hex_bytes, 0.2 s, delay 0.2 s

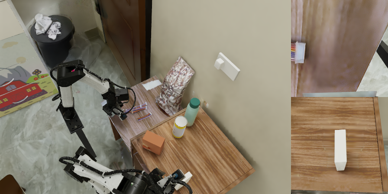R 94 884 179, 59 70 40, 55 0 -83, 94. L -193 1235 683, -2 100 1, -70 -1 -71, 61. Camera 1285, 0 84 54, 100 0 0

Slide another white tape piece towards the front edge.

80080080080080080000180C81784E80C7FD8136C5
